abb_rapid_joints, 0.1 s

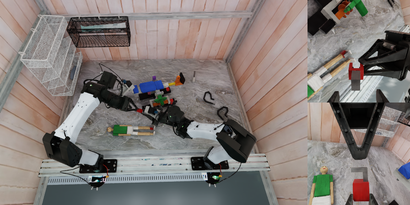R joints 49 83 31 44 -17 -18, 234 48 190, 39 91 -12, 90 -34 27, 19. L joints -21 82 80 -70 39 -1, 238 100 229, 0 -67 -74, -44 -66 60, 44. Camera -148 -5 966, 49 0 -87, -2 -100 -1
T_ROB_R: MoveAbsJ [49.4,82.6,31.4,44.2,-17.0,-18.4], vmax, fine, tool0;
T_ROB_R: g_MoveTo 18.7;
T_ROB_L: MoveAbsJ [-20.6,81.9,80.2,-69.9,39.1,-0.8], vmax, fine, tool0;
T_ROB_L: g_MoveTo 43.7;

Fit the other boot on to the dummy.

T_ROB_R: MoveAbsJ [49.4,82.4,31.2,44.3,-17.4,-18.4], vmax, fine, tool0;
T_ROB_R: g_MoveTo 0.0;
T_ROB_L: MoveAbsJ [-21.6,81.9,79.0,-68.2,38.6,-2.0], vmax, fine, tool0;
T_ROB_L: g_MoveTo 44.0;
